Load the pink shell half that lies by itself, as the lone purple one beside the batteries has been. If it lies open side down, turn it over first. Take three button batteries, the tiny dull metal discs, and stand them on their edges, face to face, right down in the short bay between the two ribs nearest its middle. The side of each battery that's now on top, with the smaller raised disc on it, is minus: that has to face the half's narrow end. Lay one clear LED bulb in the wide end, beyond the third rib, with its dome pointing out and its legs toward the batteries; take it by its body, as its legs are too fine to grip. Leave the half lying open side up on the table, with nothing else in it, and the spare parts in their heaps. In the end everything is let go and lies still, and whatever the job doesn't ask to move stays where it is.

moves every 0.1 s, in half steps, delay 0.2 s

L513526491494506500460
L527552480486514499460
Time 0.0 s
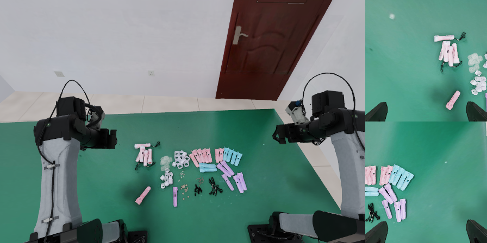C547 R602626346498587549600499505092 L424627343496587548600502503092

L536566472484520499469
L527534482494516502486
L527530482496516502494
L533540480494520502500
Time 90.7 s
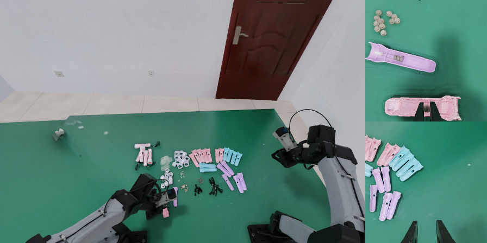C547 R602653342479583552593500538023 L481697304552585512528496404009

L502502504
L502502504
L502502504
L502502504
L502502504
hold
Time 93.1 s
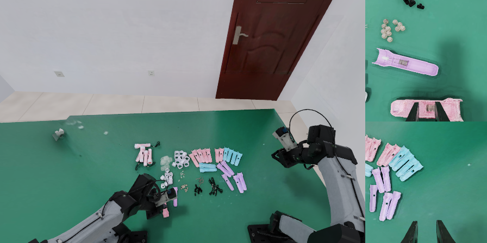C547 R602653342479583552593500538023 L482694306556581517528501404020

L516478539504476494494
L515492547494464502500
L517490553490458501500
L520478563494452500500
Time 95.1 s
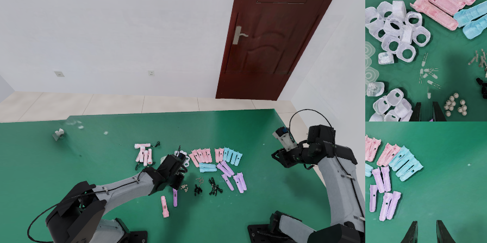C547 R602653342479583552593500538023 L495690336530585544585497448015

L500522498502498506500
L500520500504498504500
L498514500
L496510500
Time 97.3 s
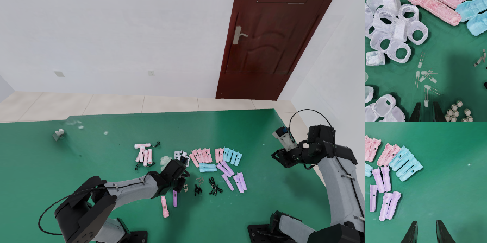C547 R602653342479583552593500538023 L496696336528584547585500448015

L498508500
L498504500
hold
hold
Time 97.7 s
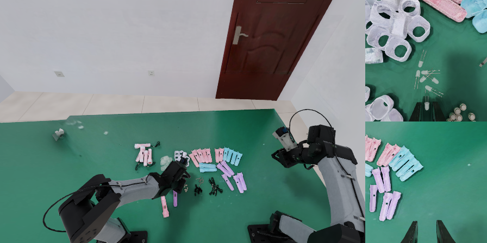C547 R602653342479583552593500538023 L496698336527584547586500450015

L500508500
L500514500
L498518500
L496512498
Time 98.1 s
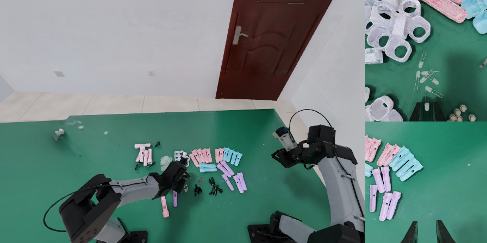C547 R602653342479583552593500538023 L496698336527584548587500450015

L498506500
L498504498
L498504498
L496504498
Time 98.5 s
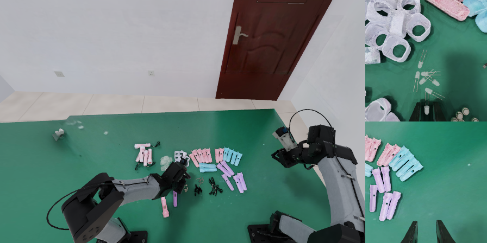C547 R602653342479583552593500538023 L497699336527584548587500450015

L496504498
L496504498
L498504498
L496504498
L496504498
L498504498
L496504498
L498504498
L498504498
L496504498
L496504498
L496504498
L498504498
L496504498
L498504498
L498504498
L498504498
L498504498
L496504498
L496504498
L498502498
hold
L498502498500500502490
L498502498500500502490
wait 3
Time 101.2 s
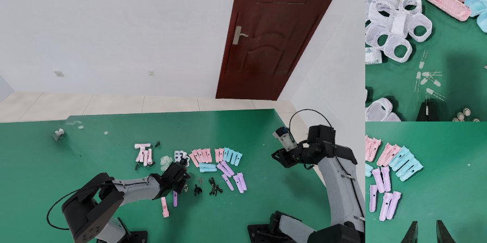C547 R602653342479583552593500538023 L496699337526583548587501450004

hold
L504480502502500494500
L510458507509500489500
L513436509513500483500
L517418513519500479500
L501432488513488485500
L484454463504474494500
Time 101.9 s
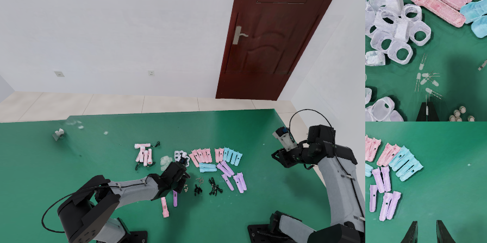C547 R602653342479583552593500538024 L497695337529581551587500451004

L471468450500460500500
L467468456502450498500
L464464460504444494500
L468460464507442490500
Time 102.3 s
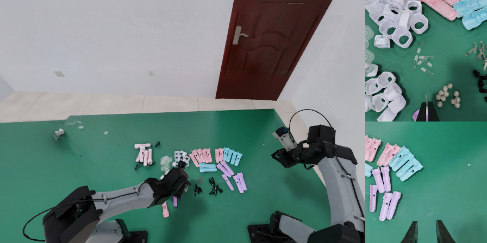C547 R602653342479583552593500538024 L494692328523583551591502458004

L474454464509440489500
L480450467509440485500
L490446469511438481500
L494448468511438477500
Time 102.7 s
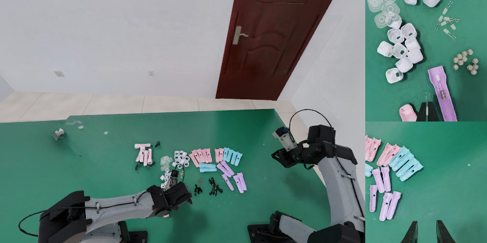C547 R602653342479583552593500538024 L486693317504586551597509476004

L496452464511440477500
L492460459509440479500
L495466458507442478500
L498472460507446478500
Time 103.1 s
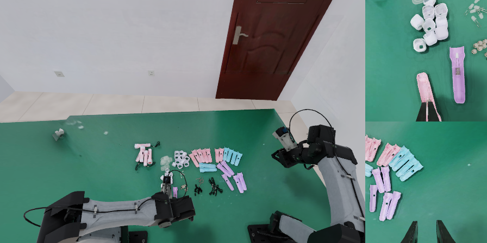C547 R602653342479583552593500538024 L480688308489585551599512501004

L506476470505454476500
L517494483505470478500
L524506493505484482500
L526512498505494486500
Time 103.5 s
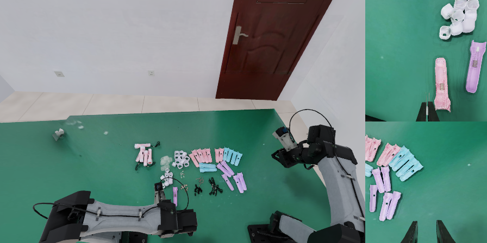C547 R602653342479583552593500538024 L475686300478584549596510526004

L520514501505498490507
L512514501504500494500
L508514502
L510512505506502498500
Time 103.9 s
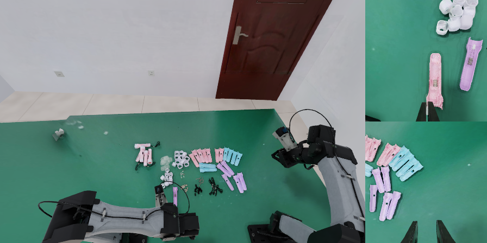C547 R602653342479583552593500538024 L478688298481585550595505529004

L510512505506504498500
L508508504506502498500
L506500506506502496500
L506496506504500496500
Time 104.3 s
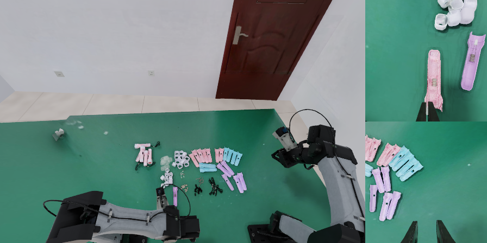C547 R602653342479583552593500538024 L478691298481584550596505528004

L506494506504500496500
L508494506504500496500
L508494506504500494500
L508494506504500494500
L508494506504500496500
L508494506504500496500
L508494506504500496500
L508494506504500494500
L508494506504500496500
L506494506
L506494506
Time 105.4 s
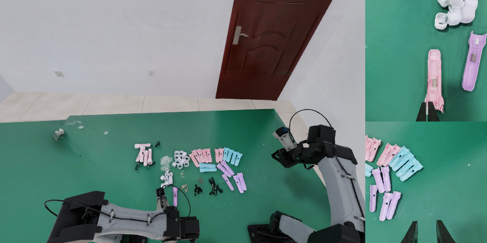C547 R602653342479583552593500538024 L478692298481584551596505528004

L506494504
L506494504
L508494504
L508494504
L508494504
L508494504
L508494504
L506496504
L506496504
L506496502
L506496502
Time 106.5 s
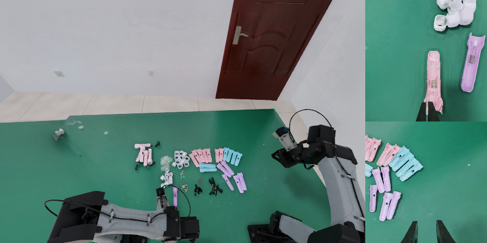C547 R602653342479583552593500538024 L478692298481583552596504528004

L504496502
L506504500
L508510500500502496500
L506516500
L500518500
L496520500502502504500
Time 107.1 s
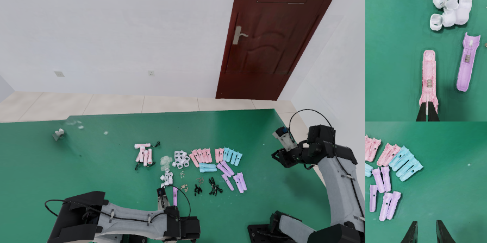C547 R602653342479583552593500538024 L480692299483584552596502528004

L496520498
L494516498
L494510500
L494506500
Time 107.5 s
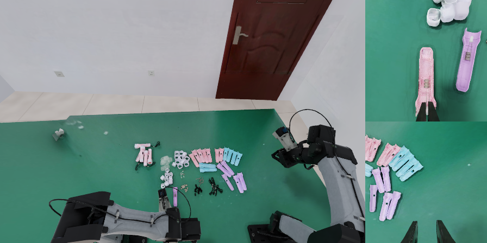C547 R602653342479583552593500538024 L481695298484583553596501527004

L494504500
L494504500
L494504500
L496504500
L494504500
L496504500
L496504500
hold
L496502500
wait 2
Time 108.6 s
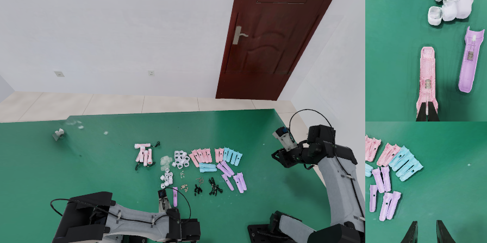C547 R602653342479583552593500538024 L481696298484583553596502527004

hold
hold
L498508500
L498514500
L498512500
L498506500
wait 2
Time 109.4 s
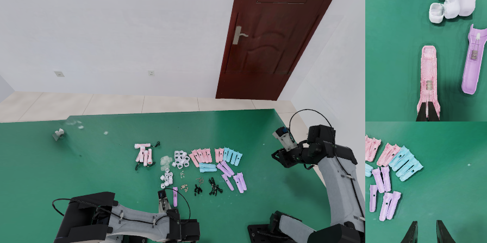C547 R602653342479583552593500538024 L480697298483583553596502527004

hold
L500502500500502500514
L500500500500502500505
hold
hold
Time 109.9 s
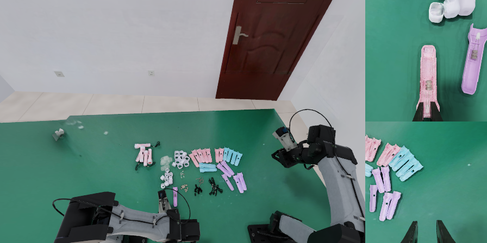C547 R602653342479583552593500538024 L480698298483583553596502527010

hold
hold
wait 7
L508488500500500492500
L514478501501500484500
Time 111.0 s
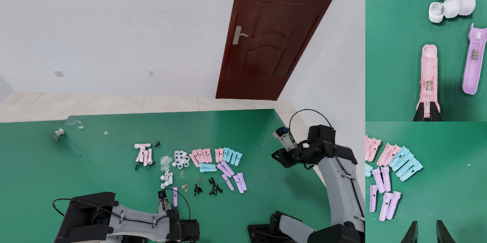C547 R602653342479583552593500538024 L480698298483583553596502527009

L514480501501500486500
L508488500500500492500
L504496500
L502496500
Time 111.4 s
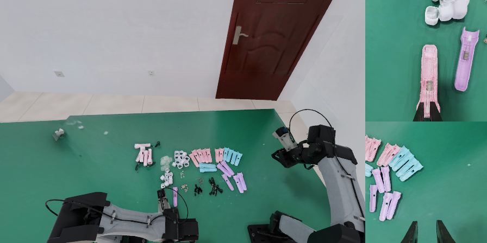C547 R602653342479583552593500538024 L481695299488584554596497526009

L502496500
L504496500
L504496500
L504496500
L504496500
L504496500
L504496500
L504498500
L504498500
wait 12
L500504500500500502500
L496510500500500506500
L494514500499500510500
L490520499499500514500
L492516500499500512500
L494510500500500508500
L498506500
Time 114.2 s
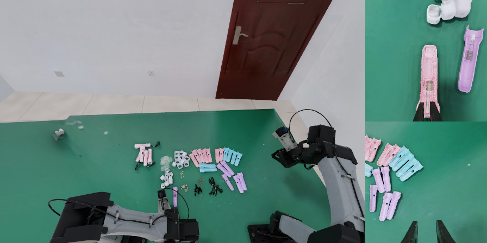C547 R602653342479583552593500538024 L481697299486583554596500526009

L500506500
L500506500
L498506500
L498506500
L498506500
L498506500
L498506500
L500504500
hold
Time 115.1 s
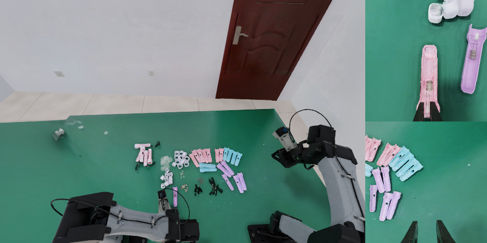C547 R602653342479583552593500538024 L480697298484583553596502526009

hold
hold
hold
hold
hold
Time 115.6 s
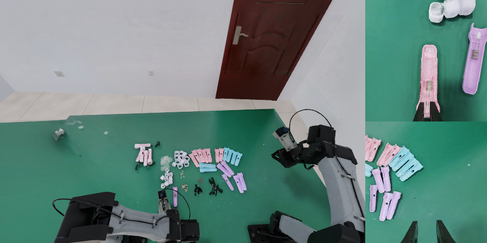C547 R602653342479583552593500538024 L480698298483583553596503526009

hold
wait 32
L500500500500500500491
L500500500500500500491
hold
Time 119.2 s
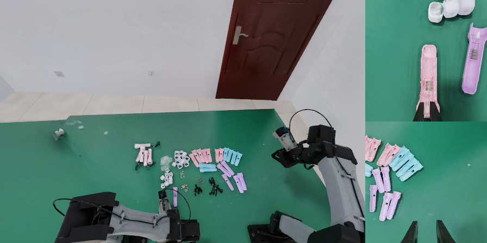C547 R602653342479583552593500538024 L480698298483583553596503526006

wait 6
L502498500500500498509
L502496500
L502496500
L502496500
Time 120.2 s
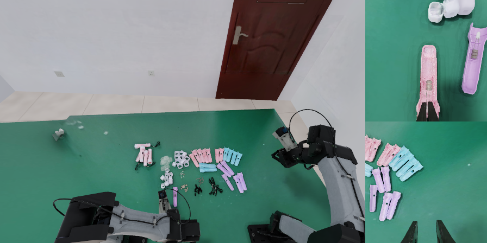C547 R602653342479583552593500538024 L480698298483583553596503526003

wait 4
L502498500500500498514
hold
L500500500500500498496
hold
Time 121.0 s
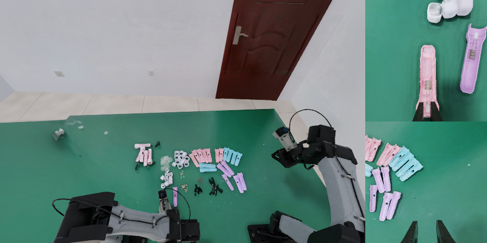C547 R602653342479583552593500538024 L481697299484583553596502526010

hold
hold
hold
hold
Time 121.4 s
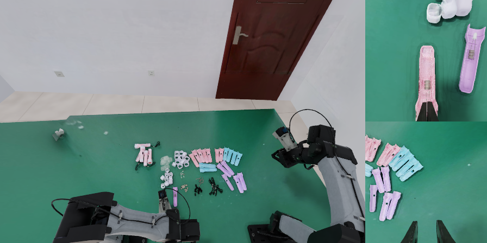C547 R602653342479583552593500538024 L481697299485583553596501526003

hold
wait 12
L500500500500500500505
L500500500500500500505
hold
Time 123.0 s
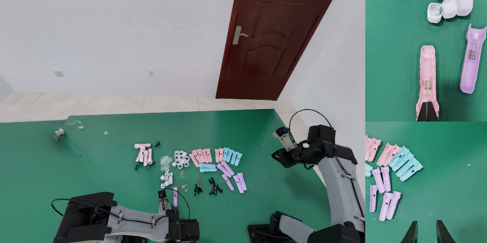C547 R602653342479583552593500538024 L480697299484583553596501526003

hold
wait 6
L512480501501500486500
L522458501502500472500
L528444502502500462500
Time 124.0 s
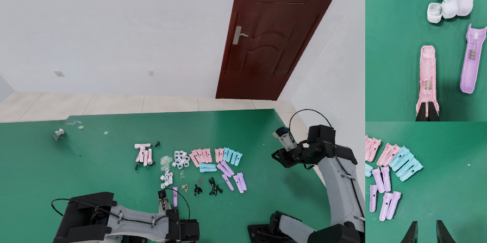C547 R602653342479583552593500538024 L481697299485583554596500526005

L524442501502500462500
L521446481501500478500
L522448459500500492500
L533446446500498496535
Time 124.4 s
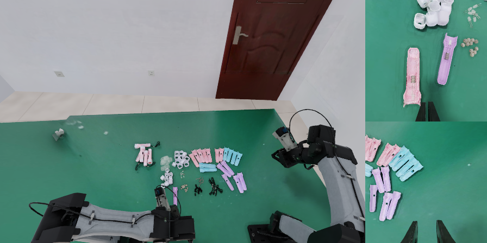C547 R602653342479583552593500538024 L485688298503584554595481526005

L545440445501492490535
L534458464501490490516
L523476483501488490500
L512488497500490494500
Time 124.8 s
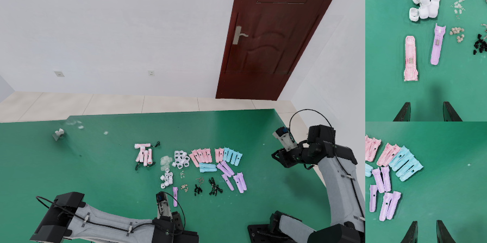C547 R602653342479583552593500538024 L487681291504584554596482521039

L510492499502494496500
L510492499
L510492499
L510492501
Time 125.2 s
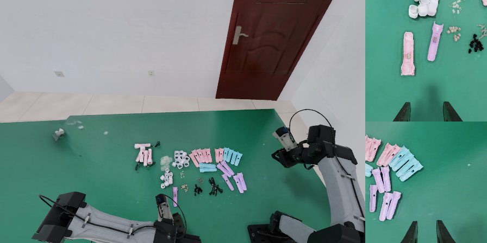C547 R602653342479583552593500538024 L489680289505584554594478525039

L510492501
L510492501
L510492501
L510492501
L508492498
L504494500
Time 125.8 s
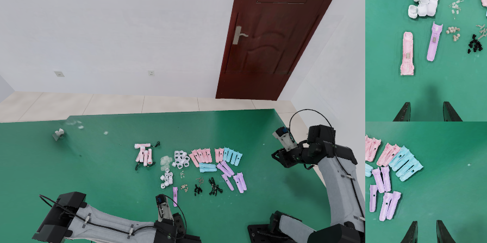C547 R602653342479583552593500538024 L489679289505584554594478525039

hold
hold
hold
hold
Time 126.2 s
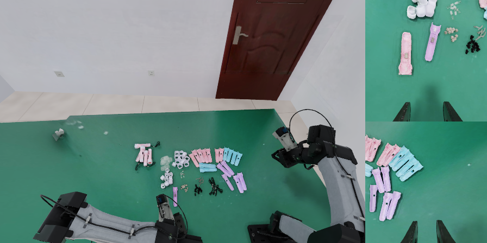C547 R602653342479583552593500538024 L490679289505583555594477526039

hold
hold
hold
hold
hold
